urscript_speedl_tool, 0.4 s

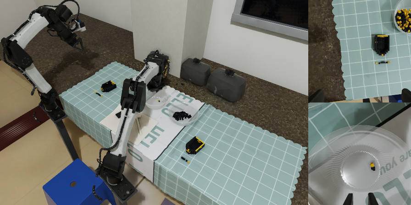R 3 819 964, -5 95 29, 95 -5 32, 18. L -443 611 1126, 33 89 31, 71 -2 -70, 94. Camera 921, 0 69 73, 100 0 0

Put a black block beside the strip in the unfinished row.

speedl(in_tool([-0.036, 0.014, 0.106, 0.00, -0.16, -0.10]), a=5) # right
rq_move(206) # right
speedl(in_tool([0.000, 0.000, 0.000, 0.00, 0.00, 0.00]), a=5) # left
rq_move(0) # left
